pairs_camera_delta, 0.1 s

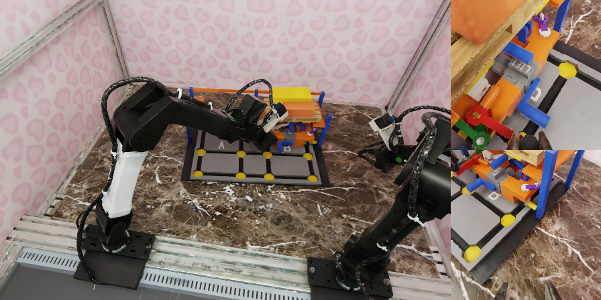R 415 4 822, -50 -9 86, 79 -45 42, 30. L 158 -37 916, 67 14 72, 51 61 -60, 17. Camera 746, 0 -67 -74

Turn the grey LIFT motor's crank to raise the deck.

R: position x=+0 y=+0 z=+0 rotation rx=+0.2 ry=+0.0 rz=-0.1 grip=+1 | L: position x=-7 y=-5 z=+6 rotation rx=+1.0 ry=-1.3 rz=+1.1 grip=-5
